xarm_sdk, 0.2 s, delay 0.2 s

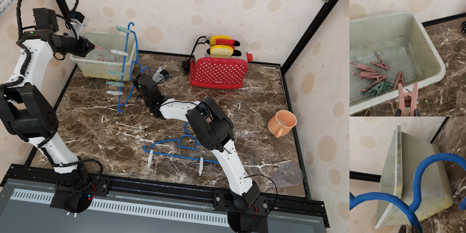R 460 160 140, 86 47 -21, -5 -33 -94, 6. L 478 344 264, 71 -34 -62, -36 -93 10, 12. Camera -148 -47 837, 51 3 -86, 11 -99 3
right.set_servo_cartesian([459.9, 160.5, 140.0, -102.3, -15.2, -58.0])
right.set_gripper_position(59)
left.set_servo_cartesian([478.2, 343.9, 263.7, 170.5, -51.0, -13.7])
left.set_gripper_position(106)

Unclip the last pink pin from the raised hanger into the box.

right.set_servo_cartesian([459.9, 160.5, 139.9, -102.3, -15.2, -58.0])
right.set_gripper_position(0)
left.set_servo_cartesian([576.3, 353.7, 217.2, 178.0, -49.6, -17.0])
left.set_gripper_position(0)
